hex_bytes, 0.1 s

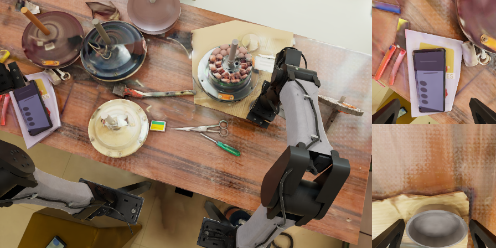R 240 739 193, 0 100 -1, -47 -1 -88, 89. L -491 635 227, -8 98 18, 91 0 42, 91. Camera 760, 0 98 19, 100 0 0

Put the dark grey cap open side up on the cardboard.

80081376580080080005D800800800800800800000
